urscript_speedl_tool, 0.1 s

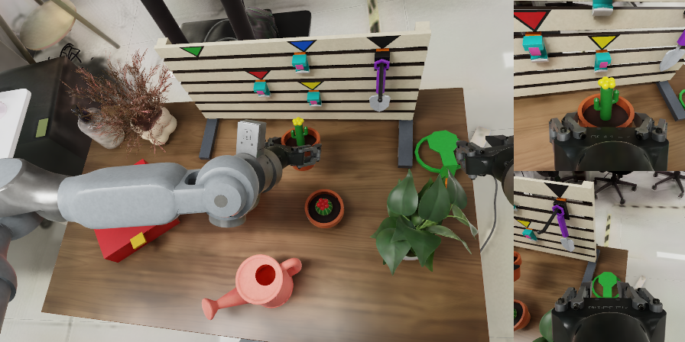R 190 591 273, -4 76 65, 100 0 6, 39. L -92 729 379, 30 74 60, 93 -10 -35, 82. Camera 857, -23 89 39, 97 26 0

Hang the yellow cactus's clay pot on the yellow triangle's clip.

speedl(in_tool([0.000, 0.000, 0.000, 0.00, 0.00, 0.00]), a=5) # right
rq_move(154) # right
speedl(in_tool([0.028, 0.006, 0.053, 0.06, -0.12, -0.06]), a=5) # left
rq_move(154) # left
